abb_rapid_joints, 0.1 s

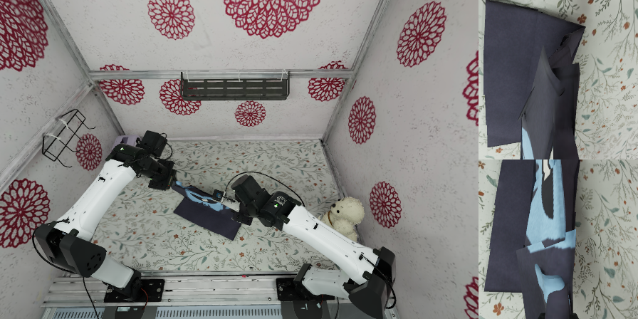R joints 49 71 68 -49 3 -28, 219 -58 224, 47 43 -78, 88 -32 36, 12. L joints -19 91 96 -75 8 -96, 313 169 235, 28 -25 -93, 92 -21 34, 11. Camera -130 -67 875, 65 -1 -76, -1 -100 0
T_ROB_R: MoveAbsJ [49.1,70.5,67.6,-48.5,3.2,-28.0], vmax, fine, tool0;
T_ROB_R: g_MoveTo 11.6;
T_ROB_L: MoveAbsJ [-19.3,91.1,95.8,-75.4,8.3,-96.0], vmax, fine, tool0;
T_ROB_L: g_MoveTo 11.3;

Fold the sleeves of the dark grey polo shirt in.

T_ROB_R: MoveAbsJ [72.0,67.2,47.6,-33.3,25.5,-12.1], vmax, fine, tool0;
T_ROB_R: g_MoveTo 0.0;
T_ROB_L: MoveAbsJ [-18.7,75.0,65.1,-65.3,10.2,-91.8], vmax, fine, tool0;
T_ROB_L: g_MoveTo 0.0;
